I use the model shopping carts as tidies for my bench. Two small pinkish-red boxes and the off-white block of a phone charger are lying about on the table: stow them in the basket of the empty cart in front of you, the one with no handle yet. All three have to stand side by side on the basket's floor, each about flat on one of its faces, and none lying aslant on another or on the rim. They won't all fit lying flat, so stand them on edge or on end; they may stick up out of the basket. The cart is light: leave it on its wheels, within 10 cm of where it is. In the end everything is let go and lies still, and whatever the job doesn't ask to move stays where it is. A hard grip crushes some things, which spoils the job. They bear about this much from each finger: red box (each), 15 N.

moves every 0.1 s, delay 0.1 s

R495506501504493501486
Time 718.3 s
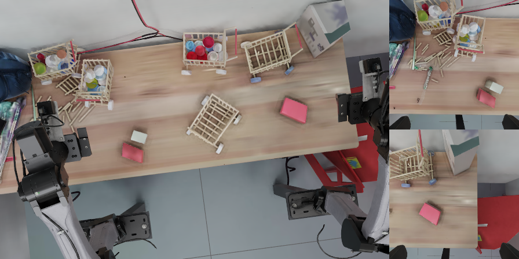C586 R599790292492587548599500515092 L422793267496588547599497514092

R491512503507486501486
R487523502508479502493
R486524503511476502500
R487516504512478501500
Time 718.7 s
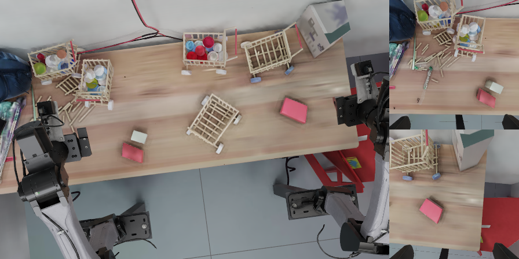C586 R597802291484588545596503527079 L422793267496588547599497514092

R487518506511478501500
R488520507510477502500
R489522505509478502500
R488525504509477502500
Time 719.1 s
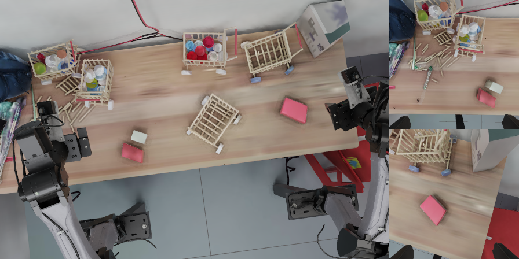C586 R595813291474587542589504545079 L422793267496588547599497514092

R486526504510475502500
R488521503510478502500
R488521503510478502500
R488525503510477502500
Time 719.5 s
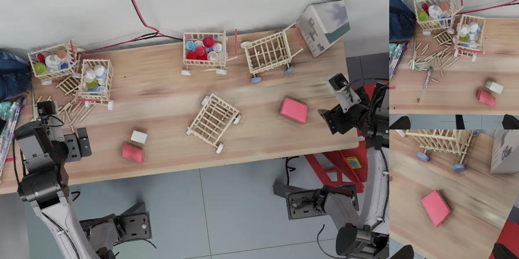C586 R592824291465585539579504561079 L422793267496588547599497514092

R488523503509479503500
R488528502507478503500
R488531504507477503500
R489528502506479503500
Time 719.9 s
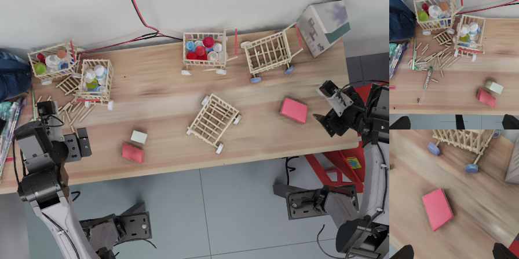C586 R590835290458584534566502576079 L422793267496588547599497514092

R489528501506480503500
R490523501506481504500
R490523500506483504500
R490520500504485504500
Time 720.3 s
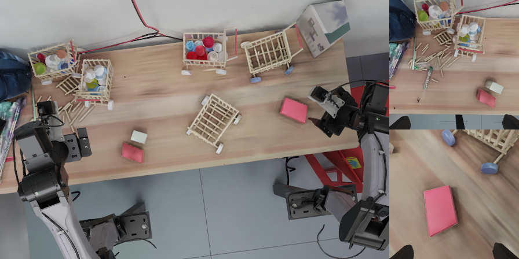C586 R588845290452583527552502586079 L422793267496588547599497514092

R491515498503488504500
R492511498502490504500
R492509496501492505500
R492508495500493505500
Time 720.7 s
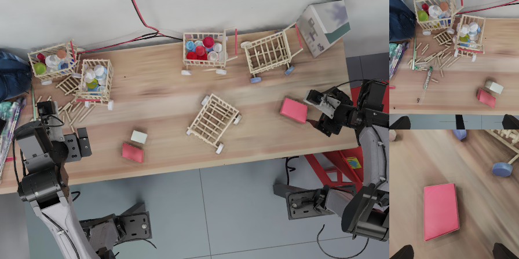C586 R587850290450583524544500590079 L422793267496588547599497514092

R492507494499494505500
R492507494499494505500
R492508494498495505500
R492507493498495505500
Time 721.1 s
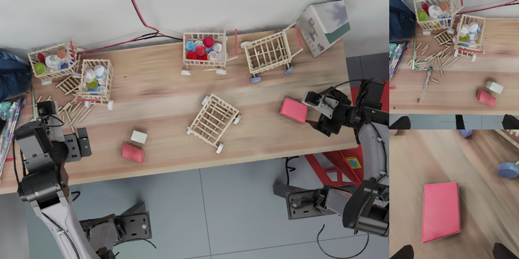C586 R587852290449583522540500592079 L422793267496588547599497514092

R492504494498496505500
R493500495499497505500
R493499495499498505500
R493499495499498505500
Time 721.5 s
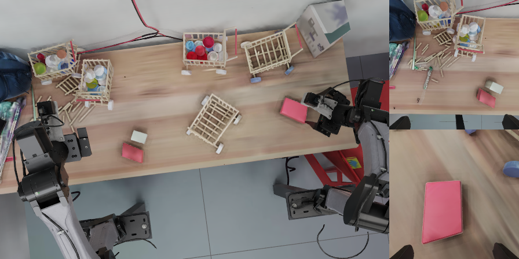C586 R587854289448583521538500592079 L422793267496588547599497514092

R493499495499498505500
R494499495498499504500
R495500495498499503500
R497500496
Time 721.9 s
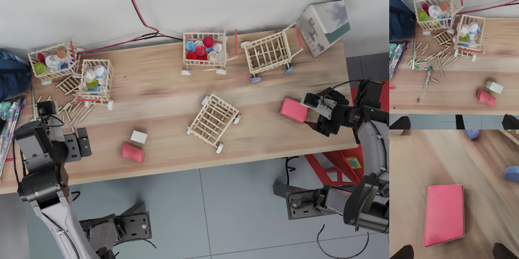C586 R585853289445581521537501593079 L422793267496588547599497514092

R498501496
R499501496
R499501497
R500500497
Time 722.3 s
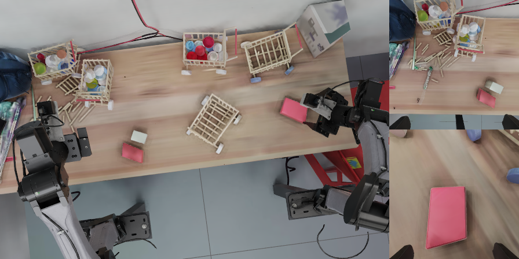C586 R585853289444581520537502593079 L422793267496588547599497514092

hold
hold
hold
hold
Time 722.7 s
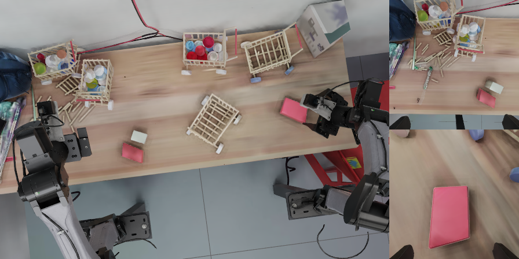C586 R585853288444581519537503593079 L422793267496588547599497514092

hold
R498508504502501499500
R496516508504503499500
R497514509504503499500
R497514512505503499495
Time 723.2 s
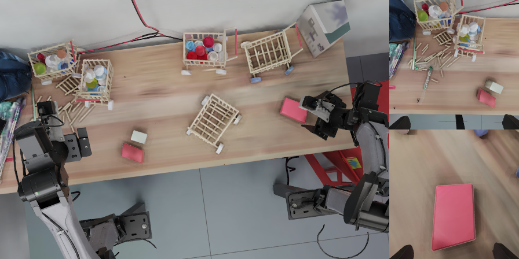C586 R584857286444581519537504593079 L422793267496588547599497514092

R497512514505502498495
R496514512504502499495
R496513511503502499495
R498510512503502499495
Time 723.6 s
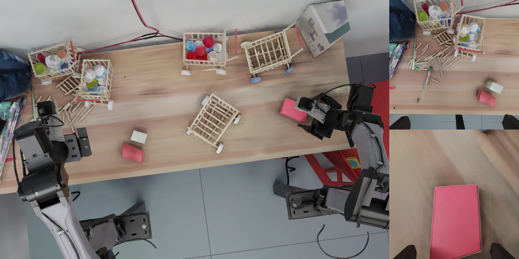C586 R582861287444580519538504593072 L422793267496588547599497514092

R498507510503502499500
R498507508502502499500
R497508506
R497508505501501499500
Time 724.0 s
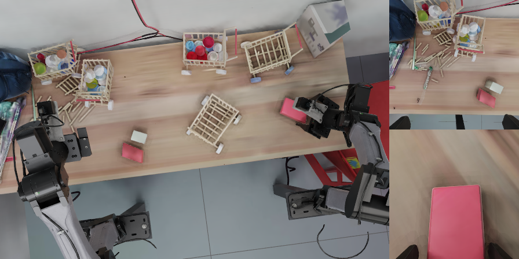C586 R581864287444580519538504593069 L422793267496588547599497514092

R499506506
R500503508
R501501508502501499495
R501501508502501499495
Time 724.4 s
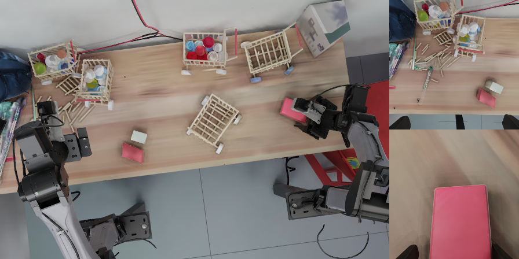C586 R581865286444580519537505593067 L422793267496588547599497514092

R500501508502501499495
R501500508503501498495
R501500508502501498495
R501500506502501499495
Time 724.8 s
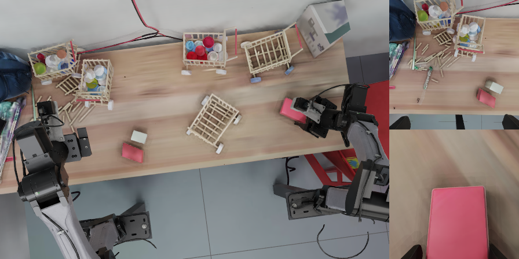C586 R580865287444580519538504593060 L422793267496588547599497514092

R502500504501501499495
R502500503501501499495
R501500501500501499495
R501500501500500499495
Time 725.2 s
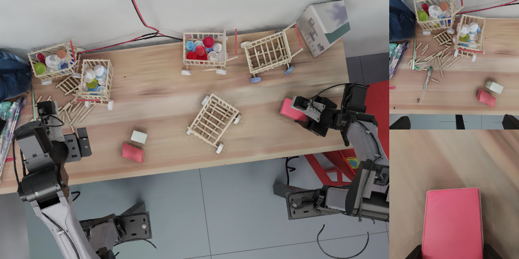C586 R581865288444580521539503592054 L422793267496588547599497514092

hold
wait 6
R500493498498502500500
R500486495495503499500
R499483494490508498500
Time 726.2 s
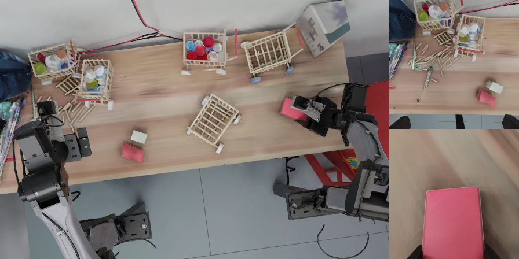C586 R581865288445581520539504592053 L422793267496588547599497514092

R498481493486513497500
R496482492483517497500
R495484491480520496500
R495485490479522496500
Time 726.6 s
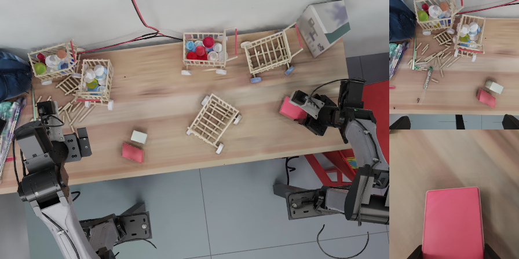C586 R579862287450585514549515586053 L422793267496588547599497514092

R495485490478523496500
R496484489478524496500
R496484489478524496500
R496485488478523495500
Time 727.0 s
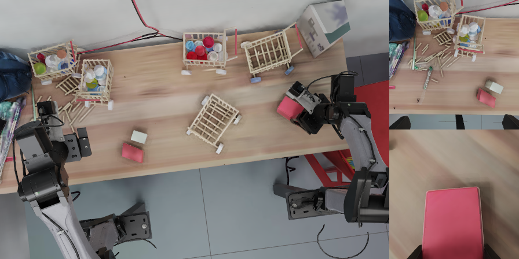C586 R577858286455589506565528570053 L422793267496588547599497514092

R495486487477523495500
R495489486476523495500
R495492486474523496500
R496494484474523496500
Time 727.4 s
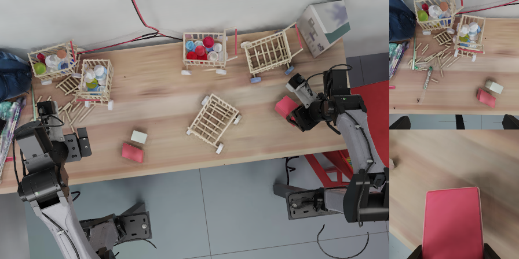C586 R574854285459591498578537550053 L422793267496588547599497514092

R495494484474523495500
R495493484474522495500
R494492485474522495500
R495492485474522495500
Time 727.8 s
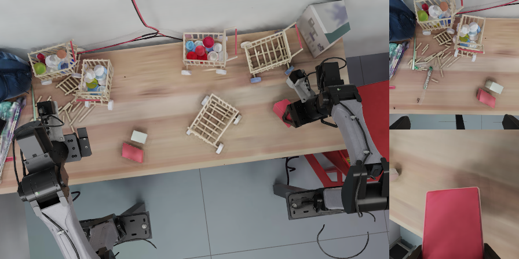C586 R571852284460591486587542525053 L422793267496588547599497514092

R494491483474522495500
R493491483474522495500
R492490483473522496500
R491489483473522496500
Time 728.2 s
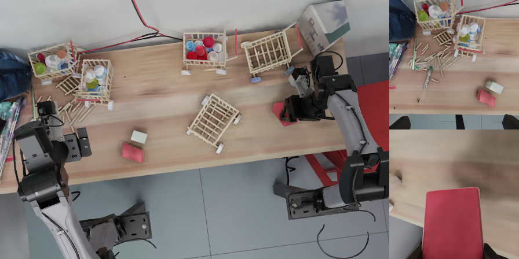C586 R570851282461589476592540499053 L422793267496588547599497514092

R491488483473522497500
R491488482473522497500
R491487482472522496500
R490487483472522496500
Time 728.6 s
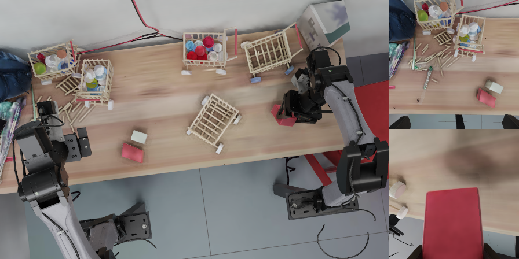C586 R567849281459585466590534473053 L422793267496588547599497514092

R489487483472522496500
R489487483472522496500
R490486483471522496500
R489487484471522496500
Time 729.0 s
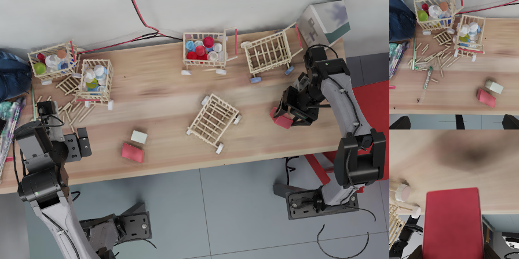C586 R564848280454579459584523450053 L422793267496588547599497514092

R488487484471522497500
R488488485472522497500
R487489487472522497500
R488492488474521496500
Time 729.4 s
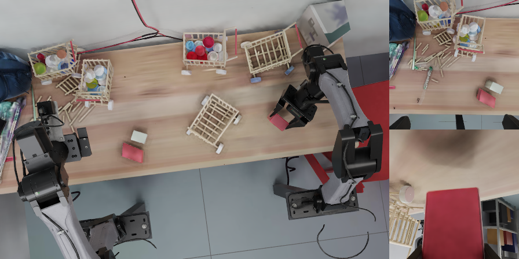C586 R561847278448572453573509432053 L422793267496588547599497514092

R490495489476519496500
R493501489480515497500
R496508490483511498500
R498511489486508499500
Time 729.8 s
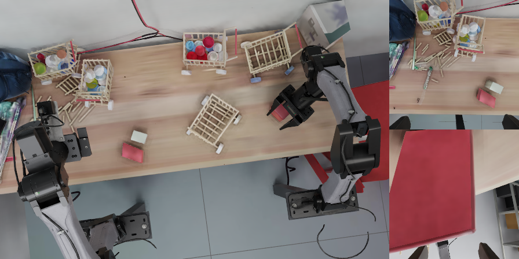C586 R559848278443567452563497422051 L422793267496588547599497514092

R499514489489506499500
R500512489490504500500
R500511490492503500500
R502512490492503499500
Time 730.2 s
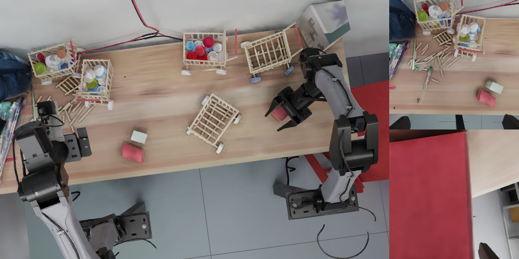C586 R558850278441564451560494420051 L422793267496588547599497514092

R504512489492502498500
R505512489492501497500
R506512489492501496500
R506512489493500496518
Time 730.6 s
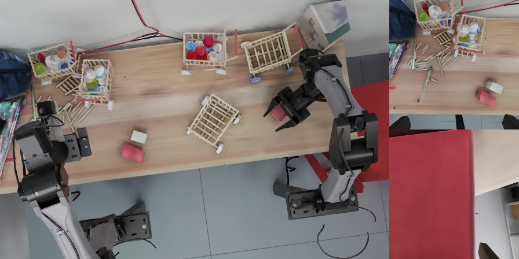C586 R557850278439562451559495420051 L422793267496588547599497514092

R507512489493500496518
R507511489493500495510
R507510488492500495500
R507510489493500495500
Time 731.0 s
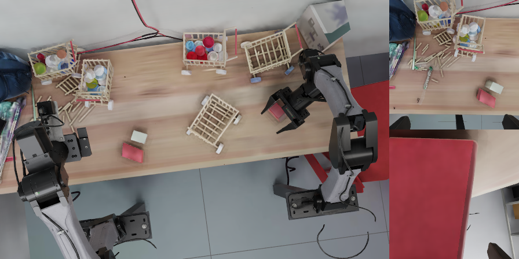C586 R556851278438561451559495419068 L422793267496588547599497514092

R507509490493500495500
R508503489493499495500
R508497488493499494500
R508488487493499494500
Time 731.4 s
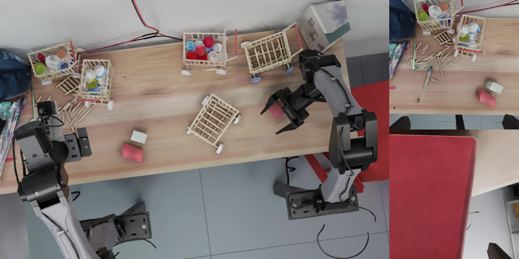C586 R556851277437561451558495419068 L422793267496588547599497514092

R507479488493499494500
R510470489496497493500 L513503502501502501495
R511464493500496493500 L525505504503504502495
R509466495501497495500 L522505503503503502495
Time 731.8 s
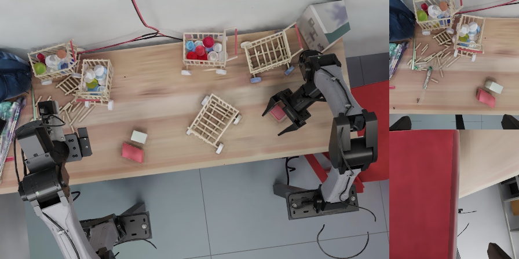C586 R558849276442563447560489421068 L426794268498589546599497511088

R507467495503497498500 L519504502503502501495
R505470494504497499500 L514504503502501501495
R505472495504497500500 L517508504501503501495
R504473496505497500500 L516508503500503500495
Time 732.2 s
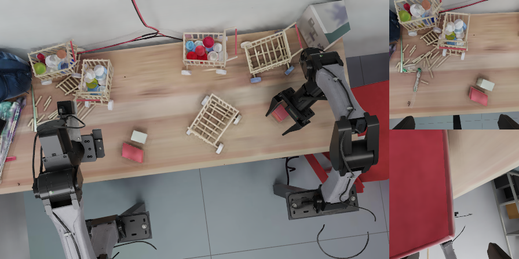C586 R560847276446566447562488422068 L434796268500589546600497505082

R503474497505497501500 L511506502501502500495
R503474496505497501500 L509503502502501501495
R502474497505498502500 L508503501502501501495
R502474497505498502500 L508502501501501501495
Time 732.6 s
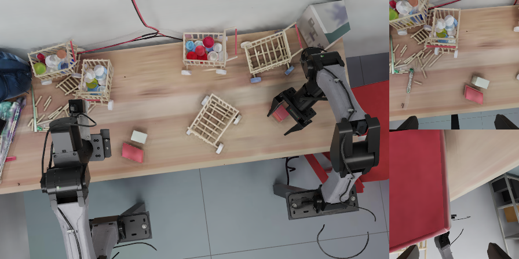C586 R561847276448568448563488423068 L438799269502589545600496502075

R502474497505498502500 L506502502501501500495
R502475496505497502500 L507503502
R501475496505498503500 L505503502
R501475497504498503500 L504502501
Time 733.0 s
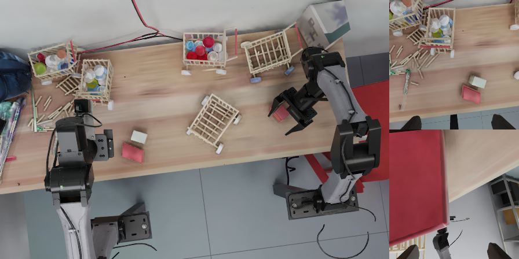C586 R562847276449569448564489424068 L440800269504590544600496500071

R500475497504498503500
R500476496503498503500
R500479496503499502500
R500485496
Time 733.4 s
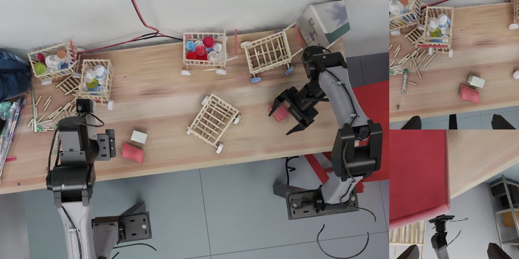C586 R562842276449570451565494424068 L440800269504590544600496500071

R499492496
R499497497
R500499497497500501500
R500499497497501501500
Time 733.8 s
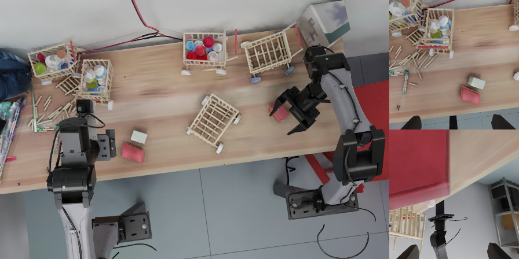C586 R562841276449571451566496425068 L440799269503589546600496501071

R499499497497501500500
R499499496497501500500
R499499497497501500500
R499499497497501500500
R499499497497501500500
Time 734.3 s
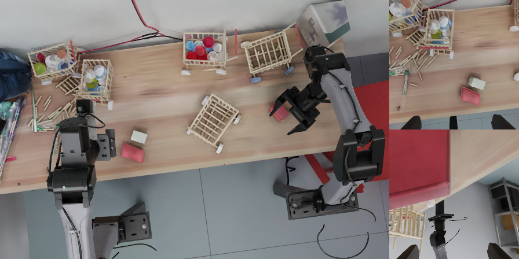C586 R562841276449571451566496425068 L440799269503589546600497501071

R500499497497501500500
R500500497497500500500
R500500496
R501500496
